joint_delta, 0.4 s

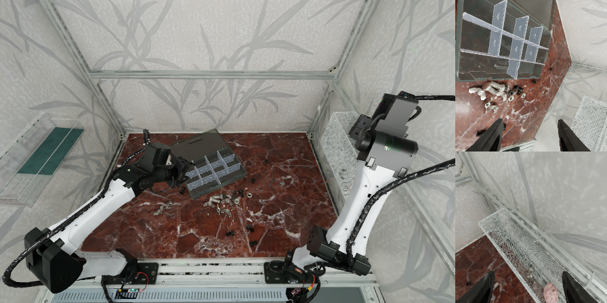R joints -27 87 131 -74 14 8, 290 -498 471, 64 -59 -49, -68 -73 0, 69. L joints -30 76 68 -35 12 -81, 315 82 230, 52 -54 -67, 49 -45 74, 56. Camera -118 -66 885, 63 0 -78, 0 -100 0

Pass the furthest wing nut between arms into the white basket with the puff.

R504501501495505501502 L500500500500500500501
